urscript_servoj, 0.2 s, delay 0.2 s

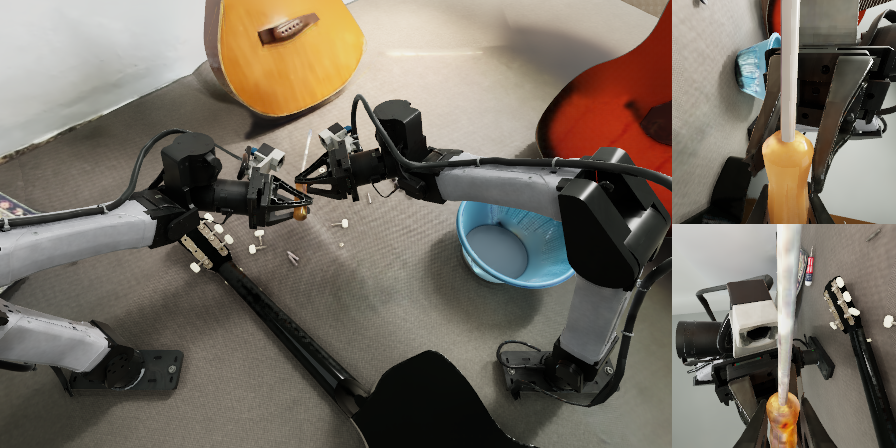R joints 44 114 77 17 -53 77, 285 63 222, -15 97 -19, -1 -19 -98, 22. L joints -36 87 44 23 54 -76, 239 62 221, -1 -98 -19, 2 -19 98, 23. Camera -87 -4 734, 49 2 -87, 1 -100 -2
servoj([0.7656, 1.9951, 1.3515, 0.3051, -0.9190, 1.3470]) # right
rq_move(194) # right
servoj([-0.6199, 1.5131, 0.7753, 0.4081, 0.9356, -1.3263]) # left
rq_move(192) # left

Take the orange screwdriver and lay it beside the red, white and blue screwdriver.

servoj([0.7350, 1.9529, 1.3031, 0.2940, -0.9442, 1.3293]) # right
rq_move(139) # right
servoj([-0.5911, 1.4834, 0.7648, 0.3753, 0.9657, -1.3035]) # left
rq_move(255) # left
